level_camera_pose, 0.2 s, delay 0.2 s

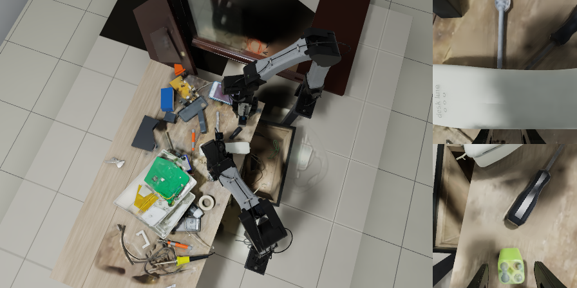R 108 1117 382, -4 91 -41, -99 2 15, 47. L 7 1128 202, -1 93 36, 100 0 4, 30. Camera 1153, -1 97 23, 100 1 0
R527779346496591459401502515047 L502782300499593536600500504030

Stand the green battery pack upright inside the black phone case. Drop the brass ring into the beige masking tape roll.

R527779346496591459401502515046 L503786299499595532600499504031
